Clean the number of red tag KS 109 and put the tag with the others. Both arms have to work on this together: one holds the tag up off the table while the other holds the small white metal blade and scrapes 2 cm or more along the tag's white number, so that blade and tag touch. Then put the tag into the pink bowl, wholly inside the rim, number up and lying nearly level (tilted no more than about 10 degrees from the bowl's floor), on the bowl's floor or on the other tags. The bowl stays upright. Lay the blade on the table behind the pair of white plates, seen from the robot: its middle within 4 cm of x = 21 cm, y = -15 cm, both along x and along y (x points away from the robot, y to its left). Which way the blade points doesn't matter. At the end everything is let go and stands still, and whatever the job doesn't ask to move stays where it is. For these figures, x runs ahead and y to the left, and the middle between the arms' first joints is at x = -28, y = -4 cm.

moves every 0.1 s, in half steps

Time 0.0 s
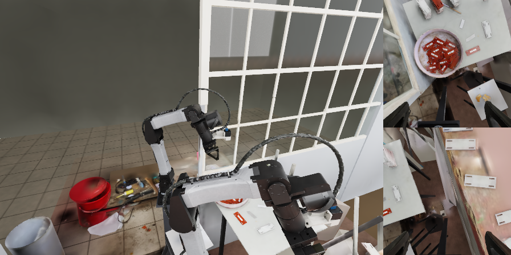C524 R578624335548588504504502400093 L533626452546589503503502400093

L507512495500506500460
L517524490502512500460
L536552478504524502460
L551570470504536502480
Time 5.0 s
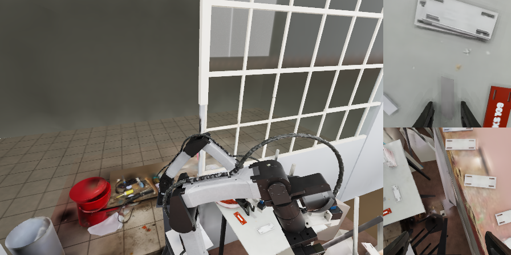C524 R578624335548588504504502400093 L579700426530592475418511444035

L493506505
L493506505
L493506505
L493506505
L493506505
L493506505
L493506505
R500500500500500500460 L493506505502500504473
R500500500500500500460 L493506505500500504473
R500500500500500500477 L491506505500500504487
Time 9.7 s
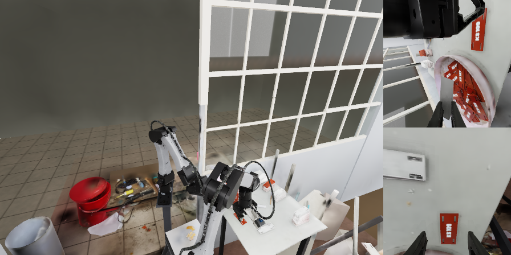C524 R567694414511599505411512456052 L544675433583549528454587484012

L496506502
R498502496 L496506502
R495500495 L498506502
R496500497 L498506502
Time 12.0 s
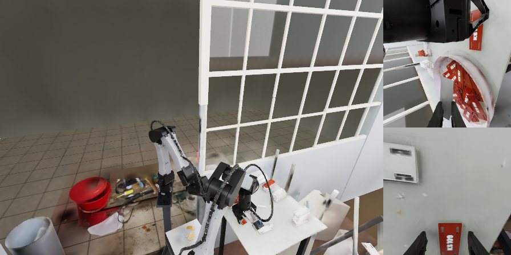C524 R567700415510599504410510457052 L544676433583549528453587485012

R499518492
R499514492
R499512490
R499512490
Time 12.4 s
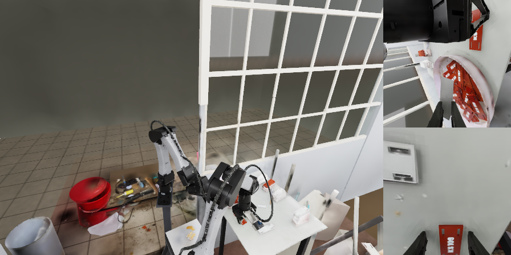C524 R567701416510599504410511457052 L544676433583549528453587485012

R497512490
R499510490
R499508492
R497508490
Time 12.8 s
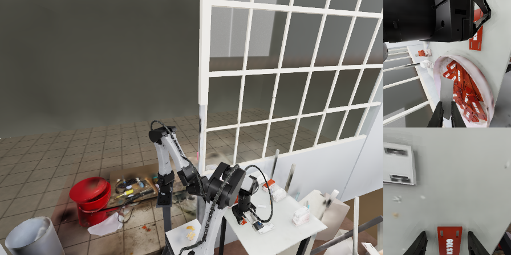C524 R567701415510599504411511457052 L544676433583549528453587485012

R497508490
R497508490
R497508490
R497508490
R497508490
R497508492
R497508492
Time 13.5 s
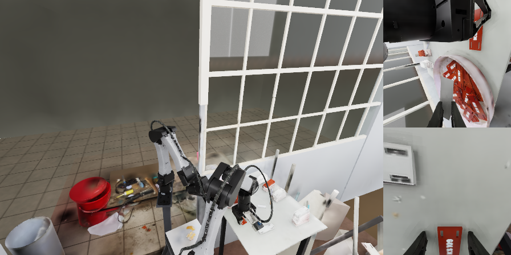C524 R567701415511599504411511457052 L544676433583549528453587485012

R497508492498500502465
R497508490498500502465
R495508493498500502482
R495506495498500502490
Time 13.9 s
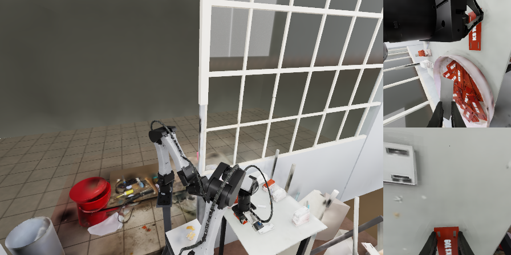C524 R568701416511599504411512457027 L544676433583549528453587485012

R493506493498500502490
R495506493498500502490
R495506495
R495506495
R495506495
R495506495
R495498493
R497490488
R498470484496496502490
R501450478496494502490
R511434475494476503490
R524416479496460500490
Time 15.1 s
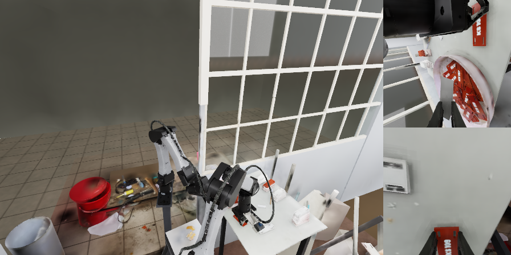C524 R567700412507600500412506452027 L544676433583549528453587485012

R543412493498430496490
R550414500496406497490
R551426502492388499490 L507500495
R548438500490378499490 L515500490498498500500
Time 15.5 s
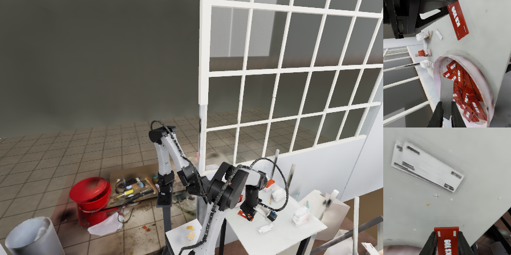C524 R575690412509600501439506421027 L544676433583549528453587485012

R532456502486386502490 L534502478496498498500
R519466506484396504490 L552502466493496495500
R498466520488422503490 L565498458491496493500
R488464532494444501490 L569492455489496489500
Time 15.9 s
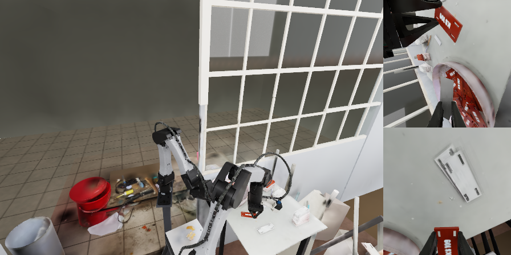C524 R577687413507600498478499402027 L549678429582550529453587485012

R481466530498466498490 L560490463487496490500
R480470533500478498490 L551490470489496489500
R491474523502488498490 L534492482491498493500
R502476516504494498490 L525492487493498495500
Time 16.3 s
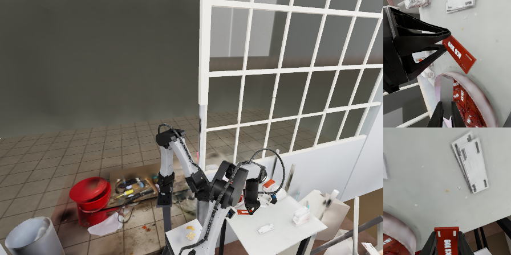C524 R573686416506600496489497401027 L554678426583548528455587481012

R507478511504496498490 L519492490495498495500
R507478511506496497490 L517492490495498495500
R508478513506496497490 L517494492496498497500
R508478513506496497490 L517494492496498497500
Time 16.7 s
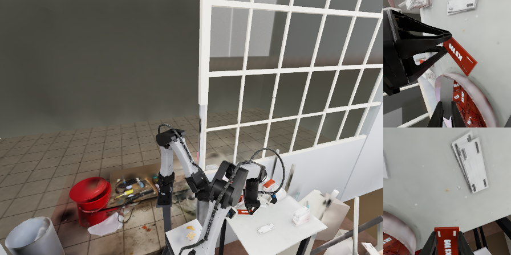C524 R574685417507600496489497401027 L555678425583548528456588481012

R507480511506498497490 L513494494
R503486508 L508498497
R500494502
R498494502
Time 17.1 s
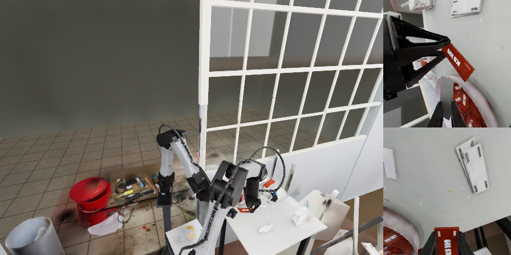C524 R574684417508600497490498400027 L556677425584547528457588480012

R500494502
R500494504
R500496504
R500496502
hold
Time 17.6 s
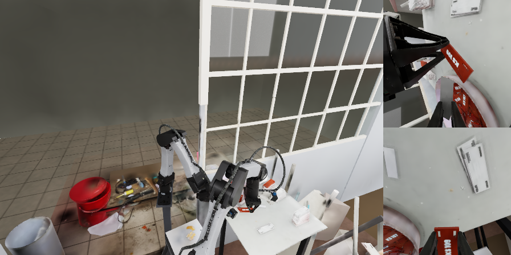C524 R574684418507600498490499400027 L557677425584547528457588479012

hold
L504506500
L508514499
L512524501
L514530500
L516526498
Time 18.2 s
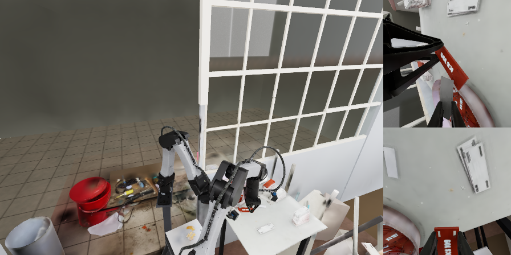C524 R574684418507600498490499400027 L558681425583548528457588478012

L516520496
L518510496
L520510498
L520510500506504503500
